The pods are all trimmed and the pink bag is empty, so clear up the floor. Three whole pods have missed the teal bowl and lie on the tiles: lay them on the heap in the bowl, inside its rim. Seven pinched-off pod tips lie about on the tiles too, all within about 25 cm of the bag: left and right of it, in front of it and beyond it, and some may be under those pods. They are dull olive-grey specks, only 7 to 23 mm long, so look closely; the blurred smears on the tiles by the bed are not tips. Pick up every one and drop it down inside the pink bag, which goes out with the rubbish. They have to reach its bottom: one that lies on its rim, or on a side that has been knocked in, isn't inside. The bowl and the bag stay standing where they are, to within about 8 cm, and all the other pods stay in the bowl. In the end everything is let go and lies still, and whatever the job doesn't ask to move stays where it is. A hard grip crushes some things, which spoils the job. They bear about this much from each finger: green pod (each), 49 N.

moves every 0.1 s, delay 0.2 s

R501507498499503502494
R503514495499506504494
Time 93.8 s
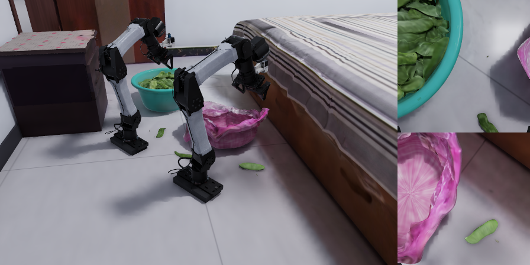C531 R557625531532588537574502432095 L459625625534586537571502430095

R504526491498512507491
R506532488497517509493
R507536485497521509491
R508536484497523509494
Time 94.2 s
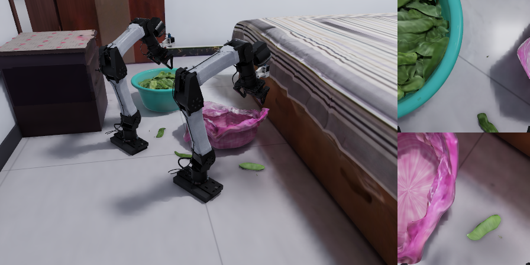C531 R557632530528590533570504428085 L459625625534586537571502430095

R509538484497523509491
R509537484497524509494
R509539485497524509491
R508541485496524509493
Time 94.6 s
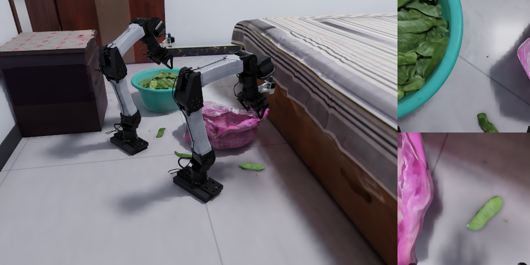C531 R559645525523595523553507415073 L459625625534586537571502430095

R507542486496524510491
R507542486496524510494
R507542486496524509500
R505543487496524509500
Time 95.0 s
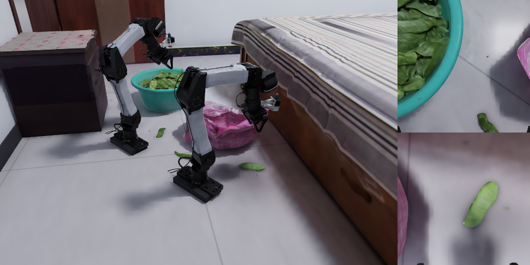C531 R560658521516598514531508405062 L459625625534586537571502430095

R504541489496523509500
R503537492496521508500
R503530493496518507500
R501525495496515505500
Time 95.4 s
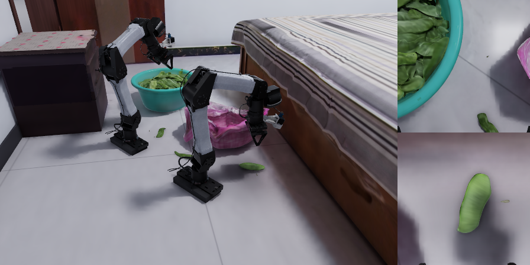C531 R561672518508599507509506401060 L459625625534586537571502430095

R499520495496513504500
R498517496497511504500
R497515496497509504500
R497513496497508504500
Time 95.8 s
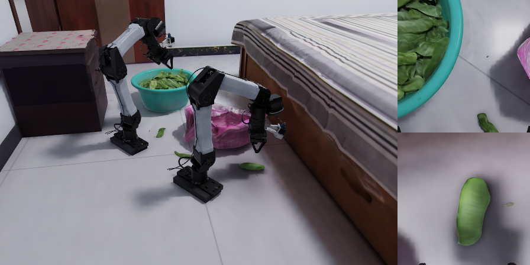C531 R562680517504600504495504400060 L459625625534586537571502430095

R496512496497506504500
R496512496497506504500
R495511496497505504500
R495510496496504504500
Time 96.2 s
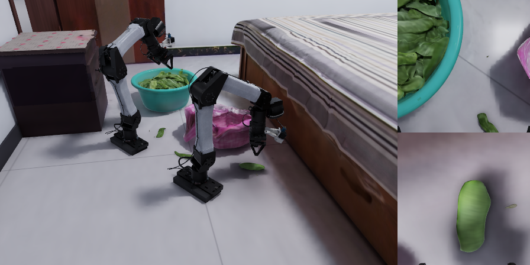C531 R563683517503600503488503401060 L459625625534586537571502430095

R494508496496503504500
R495506496497503504500
R494504495497502503500
R494503495497501503500
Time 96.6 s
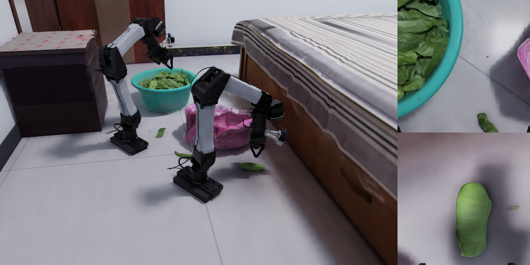C531 R563685517502600502485503401060 L459625625534586537571502430095

R494503495497501503500
R494502495497501503500
R494502495497500503500
R494502496498500503500
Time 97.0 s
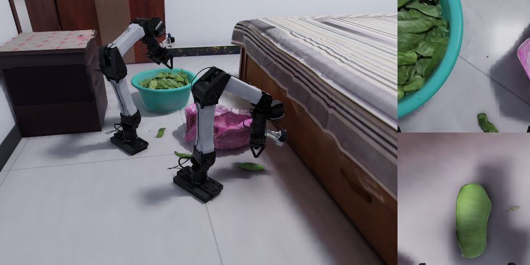C531 R563686517502600502483502401060 L459625625534586537571502430095

R495502497
R497501498
hold
hold
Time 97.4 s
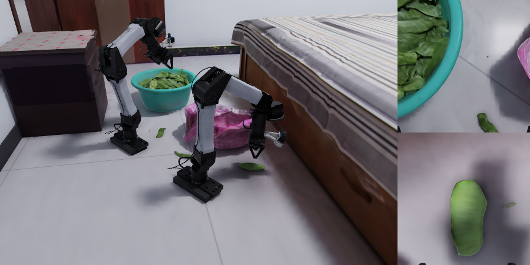C531 R562686516499600500483500401060 L459625625534586537571502430095

hold
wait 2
R500510500500500500495
R499520500500500500495
R498529500
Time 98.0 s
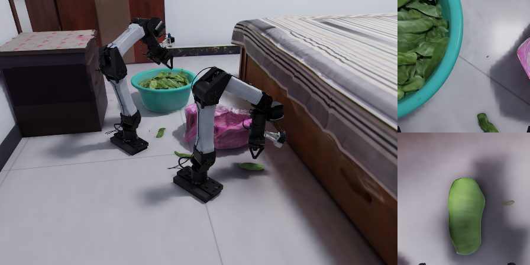C531 R561687516499600500483500401059 L459625625534586537571502430095

R501530501
R506520503502500496500
R509516504502500495500
R509515504502500495500
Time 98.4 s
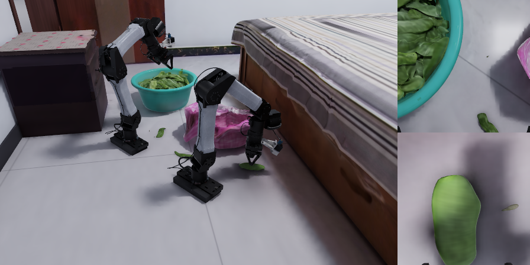C531 R558695515495600498483497401056 L459625625534586537571502430095

R507513503502500496500
R505511503501500497500
R506509503501500497500
R506508503501500497500
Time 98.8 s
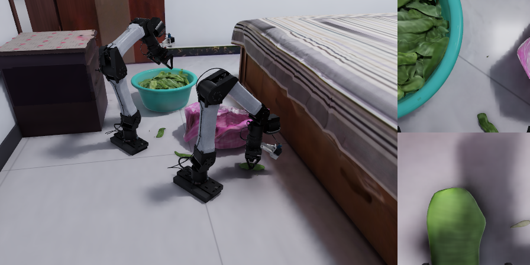C531 R558700515496600498483498401056 L459625625534586537571502430095

R505508503
R504507503
R505506503
R504506503
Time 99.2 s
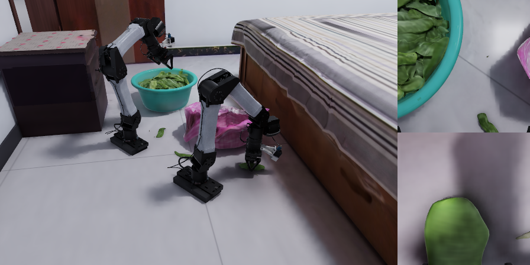C531 R559702515497600499483498401056 L459625625534586537571502430095

R504506502
R503506502
R503507502
R503507502501500498495
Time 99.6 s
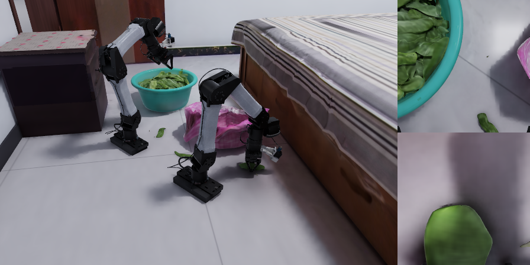C531 R559703515497600499483498401056 L459625625534586537571502430095

R503506502501500498495
R502506501501500498494
R502506500500500498494
R502506500500500498494
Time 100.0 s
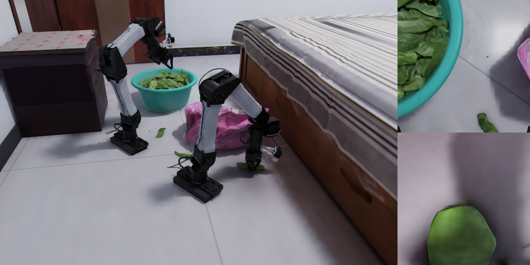C531 R559704516498600500483499401050 L459625625534586537571502430095

R502506498499500498494
R501506498499500499494
R500506498499500499494
R500506498499500499494
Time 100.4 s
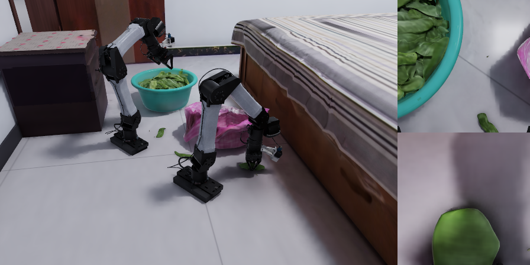C531 R560704516499600501483500401042 L459625625534586537571502430095

R499506498499500500494
R499506498499500500495
R499506498499500500495
R499506499499500500507
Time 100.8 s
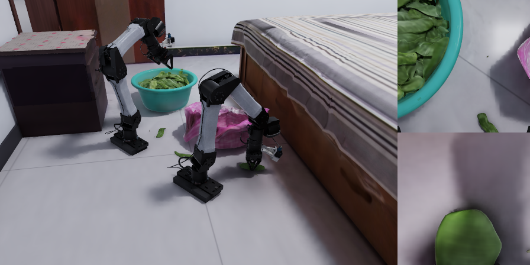C531 R560704516499600501483500401038 L459625625534586537571502430095

R499506499
R499506498
R499494499
R499482499
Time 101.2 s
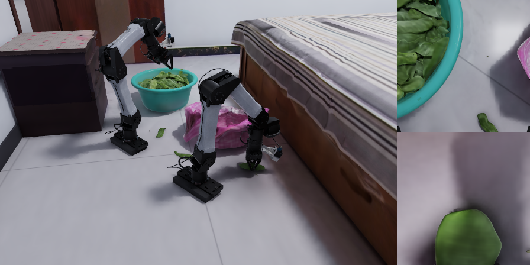C531 R560704516499600501483500401038 L459625625534586537571502430095

R489469494499497500500
R480457490500495499500
R467446492501490497500
R453444492500485497500
R445455494498484500500
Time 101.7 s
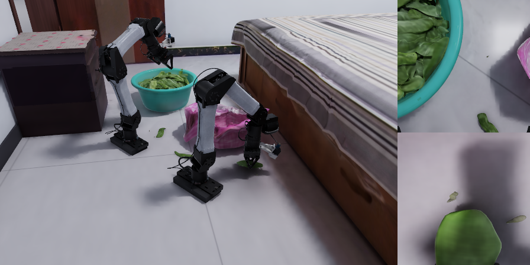C531 R557697514500600500484499401038 L459625625534586537571502430095

R444466494497484502500
R449475495496486503500
R451479496496487503500
R452480497497488502500
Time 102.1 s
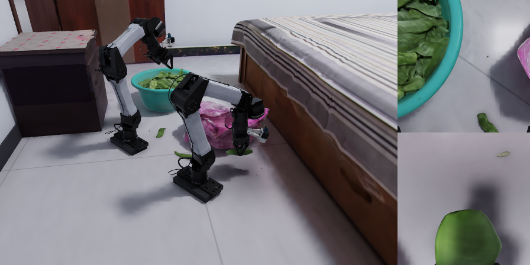C531 R543682514505600501501501400038 L459625625534586537571502430095

R453480498498489501500
R453481498499489501500
R453482498500489501500
R454484498500489501500
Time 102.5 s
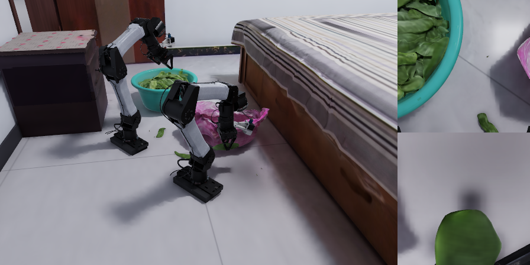C531 R529676515505600500519499402038 L459625625534586537571502430095

R454484498501490501500
R455486499502490501500
R456486499503490501500
R457489501503489502500
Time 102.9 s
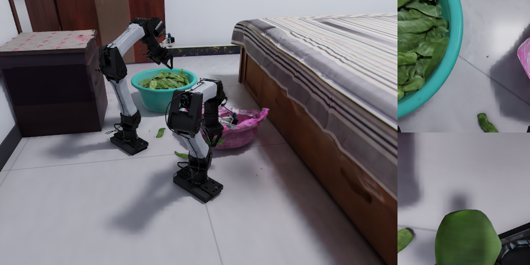C531 R514673516504600500538498408038 L459625625534586537571502430095

R457491503503490503500
R457497505503490503500
R456501507503491504500
R456507510502491505500
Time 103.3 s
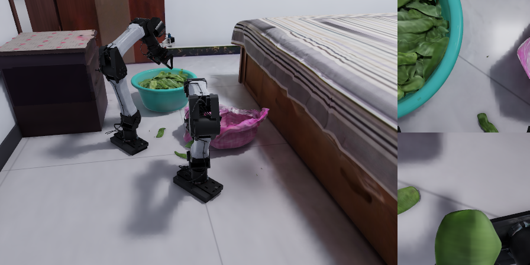C531 R500672515504600501557499418038 L459625625534586537571502430095

R456512512502492505500
R457517512501492505500
R457520512501492505500
R457522512502492505500
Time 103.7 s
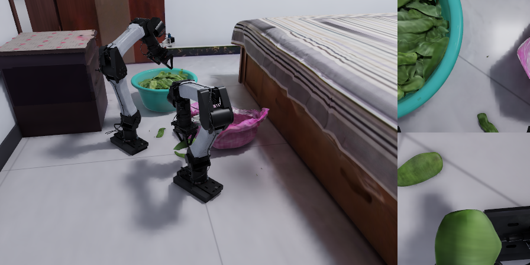C531 R487676517504600499569497428038 L459625625534586537571502430095

R457523512502491505500
R457525511502490505500
R458526511502490506500
R461526509502491506500
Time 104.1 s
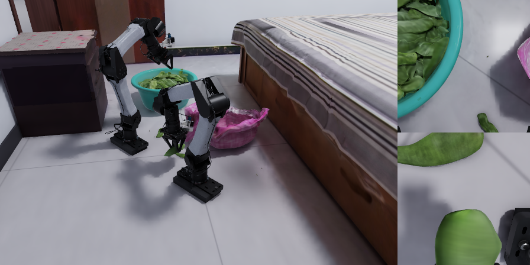C531 R476685519506600497577494437038 L459625625534586537571502430095

R464524508502492506500
R469519507502494506500
R474515506502495506500
R478512505502496506500
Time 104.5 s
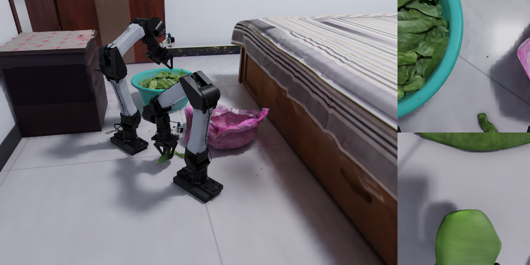C531 R467694521506600498584494446038 L459625625534586537571502430095

R481511503501496505500
R483509501500496504500
R485507501500497504500
R487505500500497504500
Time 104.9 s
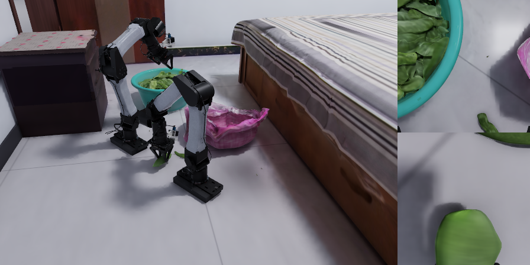C531 R462699522504600499586496449038 L459625625534586537571502430095

R488505500500497504500
R490503498499497503500
R491502498499497503500
R492501498499497503500
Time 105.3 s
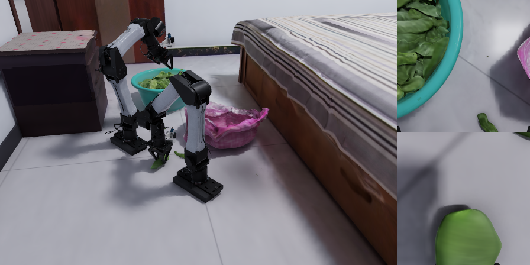C531 R460702523503600500587497450038 L459625625534586537571502430095

R492501498499497503524
R493502497499498502524
R494501496499498502514
R495500497499498502500
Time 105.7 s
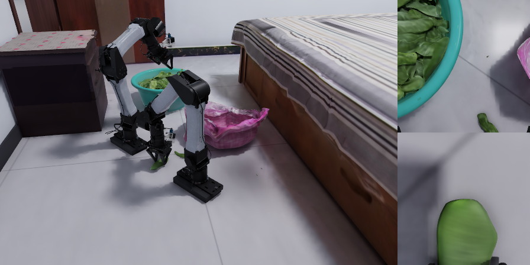C531 R459703523503600500587498451054 L459625625534586537571502430095

R495499497
R495499498
R496499497
R496499498
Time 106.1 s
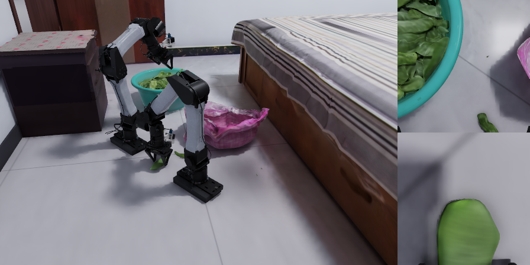C531 R459703523503600500587498451061 L459625625534586537571502430095

R497499498
R498499499
hold
hold
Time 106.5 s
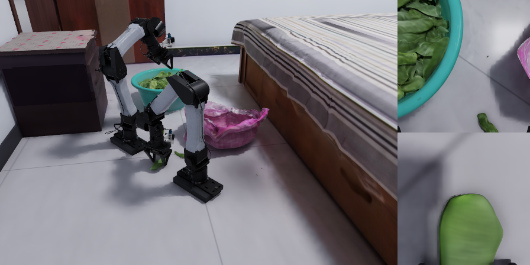C531 R458703522501600499588498452061 L459625625534586537571502430095

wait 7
R507490500500499501500
R514482500
R528469497499497502493
R541461493498496501493
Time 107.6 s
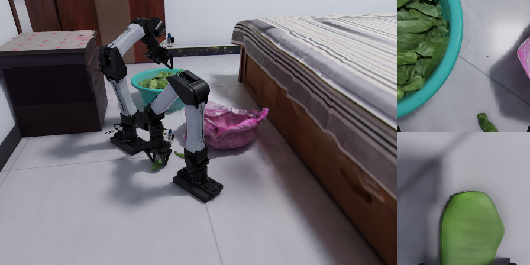C531 R458702522500600500588500453061 L459625625534586537571502430095

R555458487496495499492
R564459480495494498495
R561467477494493497494
R554473475494492496500
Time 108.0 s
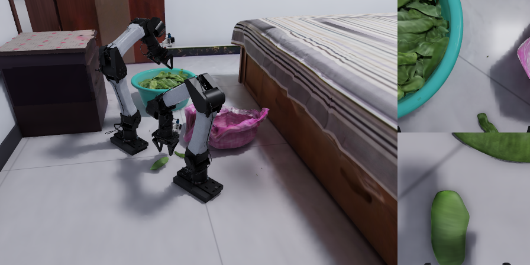C531 R468689524494600504589507454052 L459625625534586537571502430095

R546478475494492496494
R543479478496493497495
R541478480498493498494
R540477481499493499500
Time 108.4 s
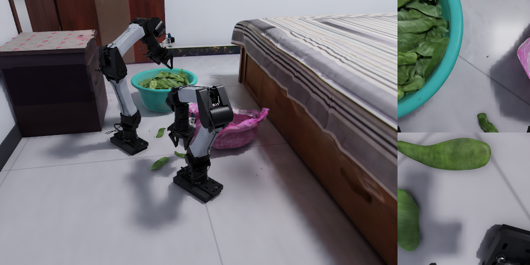C531 R485680519495600502590505456044 L459625625534586537571502430095

R540480481499493498494
R540482481499493497495
R540486480498492496494
R541488481498491495500
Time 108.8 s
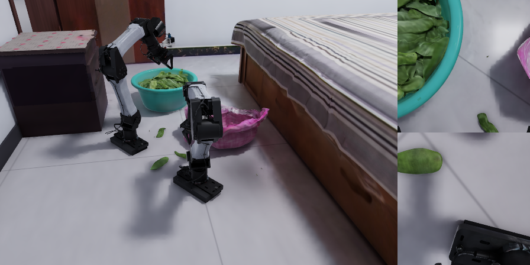C531 R498674515496600504589505455036 L459625625534586537571502430095

R543492482497491495494
R543496484497490495495
R543500485497489496493
R544503488497488496500
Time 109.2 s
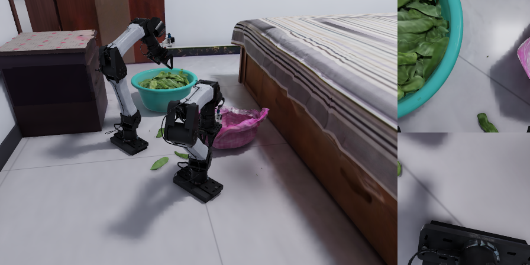C531 R512672509500600504588502452029 L459625625534586537571502430095

R545506491498488497500
R546509493499489497500
R547512494500489497500
R548514494501490497500
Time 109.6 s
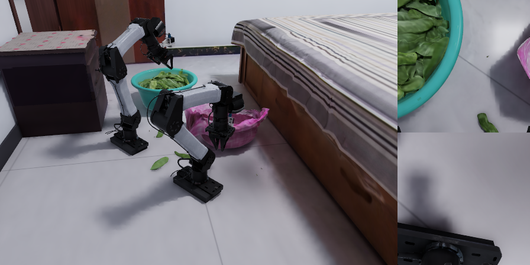C531 R524673504501600499589499454024 L459625625534586537571502430095

R547518496502489497500
R547520497502490497500
R546523500502489497500
R545525500502490498500
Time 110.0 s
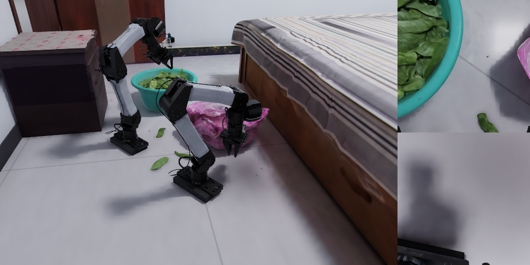C531 R537679501499600497591500459024 L459625625534586537571502430095

R544527502502490498500
R542526503502491497500
R534517504502493496500
R530513504503494496500
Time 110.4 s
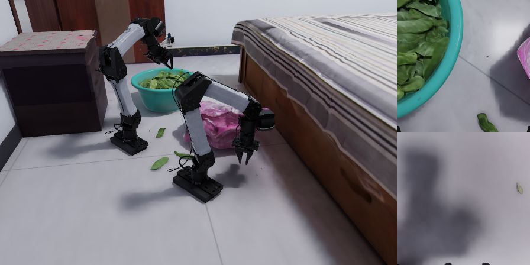C531 R548688500496600497594503467024 L459625625534586537571502430095

R528511503503496496500
R526511503502497497500
R522511503502498498500
R519508503502498498500
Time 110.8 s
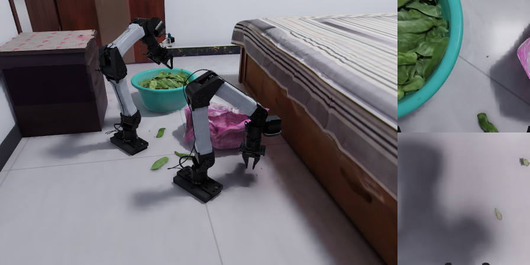C531 R555694501497600497596502473024 L459625625534586537571502430095

R516506502502499498500
R514505501
R513505501502500499500
R513506501
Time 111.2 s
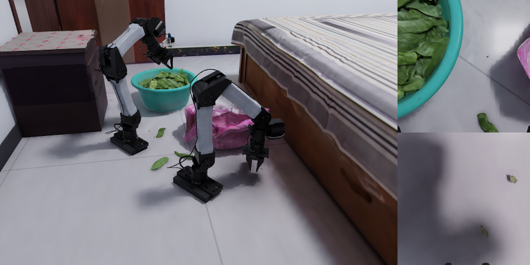C531 R559697502498600498597501476024 L459625625534586537571502430095

R513506501502500499500
R511504501
R509502501
R507500501
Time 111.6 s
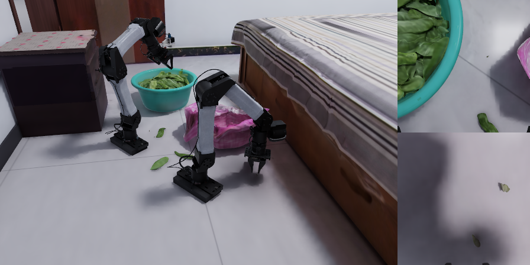C531 R561699502498600498597501478024 L459625625534586537571502430095

R506500501
R505500500
R505500500
R504500501
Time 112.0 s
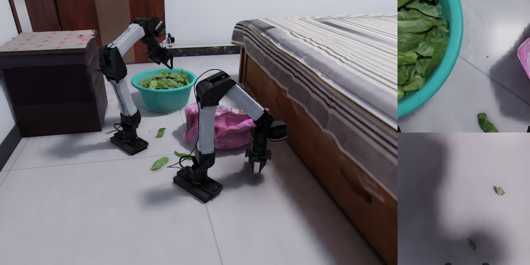C531 R562699502499600498598500478024 L459625625534586537571502430095

R502500501
hold
hold
hold
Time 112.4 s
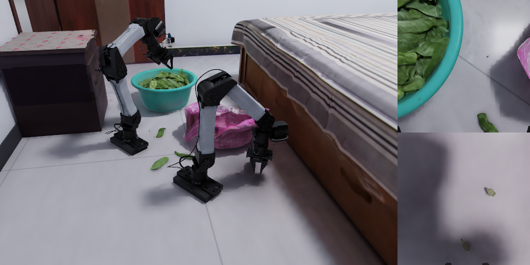C531 R563699502499600499597500477024 L459625625534586537571502430095

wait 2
R500504502
R501509504
R501511504
R500510503
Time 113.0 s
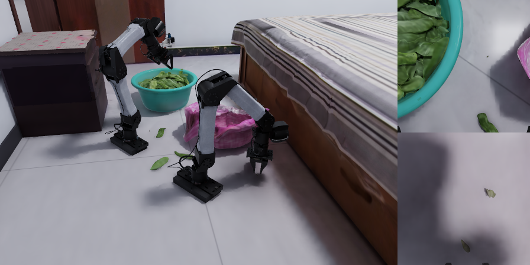C531 R563700502499600499597501477024 L459625625534586537571502430095

R498508502
R496508502
R494510501
R492511501
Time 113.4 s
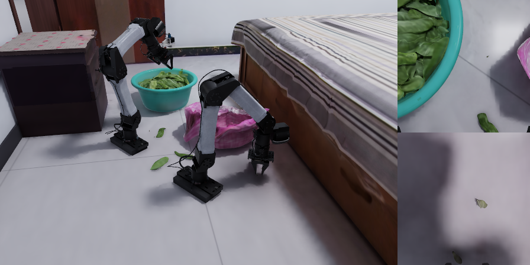C531 R565702503501600500597499477024 L459625625534586537571502430095

R492509501
R492506501
R493505501499500502495
R492505501499500502495
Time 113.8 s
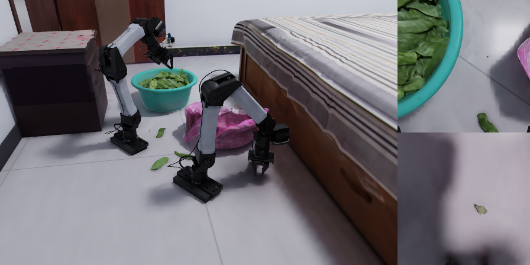C531 R565703503501600500597499477024 L459625625534586537571502430095

R492505501499500502495
R492505500499500502495
R494504500499500502495
R496503499500500501495
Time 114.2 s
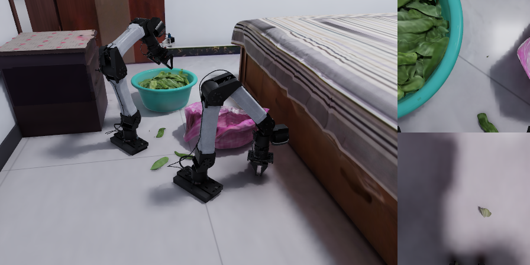C531 R565704503500600500597500477017 L459625625534586537571502430095

R496503499500500501495
R496503499499500501495
R496503499499500501495
R496503499499500501495
